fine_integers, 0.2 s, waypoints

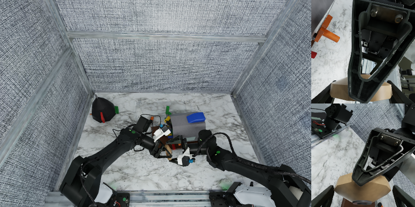R 186 5 181, 1 97 -24, 68 17 71, 91. L 184 19 179, -25 -86 -45, -68 -17 71, 76. Camera -92 98 900, 63 -3 -78, -1 -100 3
18581,478,18102,-8043,-20239,-15853,9056,18378,1850,17876,18254,-9169,2329,7587

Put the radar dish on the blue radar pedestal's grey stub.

18520,-800,18290,-8076,-20276,-15704,9178,18437,1716,17894,18266,-9099,2311,3459
